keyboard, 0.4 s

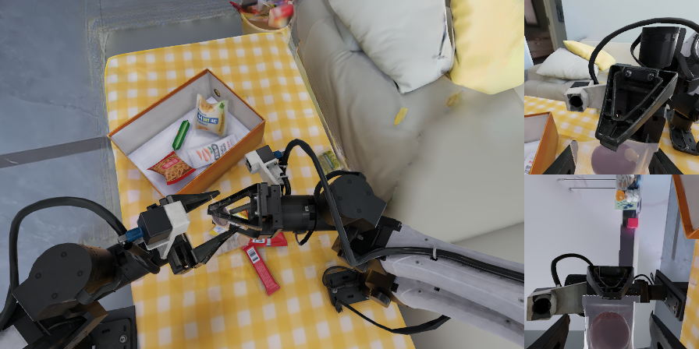R -29 385 74, -100 1 -4, 1 100 -2, 73. L -27 385 77, 87 1 48, 49 -3 -87, 59. Camera 612, 9 93 35, 100 -9 0

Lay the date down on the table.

R> d23 r6 s2 i2 q1 j1 L> a16 r4 s14 i1 e1 x2
